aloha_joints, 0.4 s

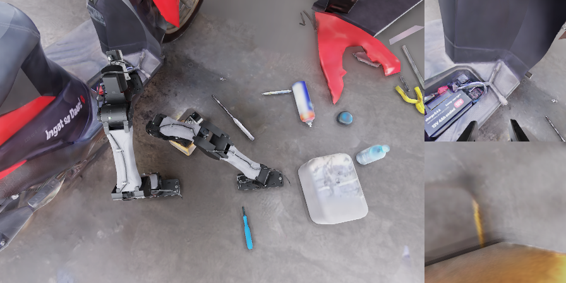R joints 62 137 109 -90 26 118, 227 45 36, 17 -58 -80, -78 -57 24, 13. L joints 0 77 111 -68 0 -8, 336 236 426, 82 1 -57, 9 -99 12, 32. Camera -164 -5 1298, 27 -2 -96, -8 -100 0
[0.007, 1.339, 1.934, -1.180, 0.007, -0.148, 0.35, 1.077, 2.384, 1.898, -1.565, 0.454, 2.056, 0.14]

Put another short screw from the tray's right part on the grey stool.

[0.007, 1.339, 1.934, -1.180, 0.007, -0.148, 0.35, 1.076, 2.385, 1.872, -1.559, 0.469, 2.042, 0.13]
